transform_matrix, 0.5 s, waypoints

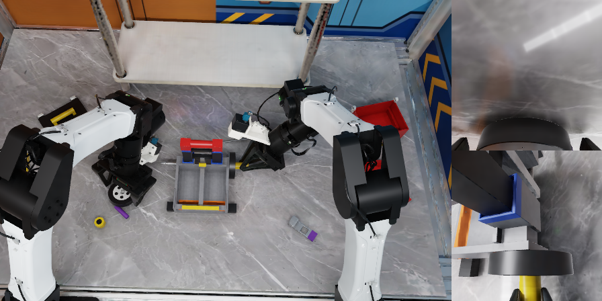R 332 -95 43, -27 70 -66, 93 1 -36, 16. L 265 186 17, -34 21 -92, -54 -84 0, 85. Camera -43 -40 890, 43 -1 -90, 2 -100 2
right matrix: 0.246 0.931 -0.268 0.332 0.715 0.013 0.699 -0.095 0.655 -0.364 -0.662 0.043; gripper: 0.016
left matrix: 0.775 -0.536 -0.335 0.265 -0.492 -0.844 0.213 0.186 -0.397 0.000 -0.918 0.017; gripper: 0.085

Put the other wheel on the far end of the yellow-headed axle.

right matrix: 0.246 0.931 -0.268 0.332 0.715 0.013 0.699 -0.095 0.655 -0.364 -0.663 0.043; gripper: 0.001
left matrix: 0.783 -0.537 -0.315 0.265 -0.507 -0.844 0.177 0.185 -0.361 0.021 -0.932 0.019; gripper: 0.086
